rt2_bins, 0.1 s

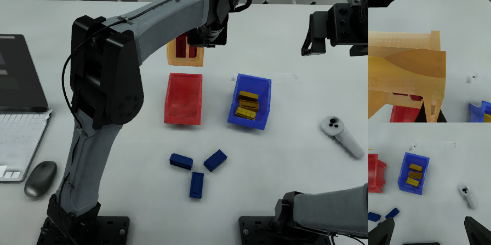R 273 -282 318, 47 -3 -88, -3 -100 2, 92. L 489 -55 199, 68 5 -73, 2 -100 -4, 7. Camera -77 1 567, 58 0 -81, 0 -100 0

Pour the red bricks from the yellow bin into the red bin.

0 128 128 128 128 128 128 0 128 128 128 128 128 128 255
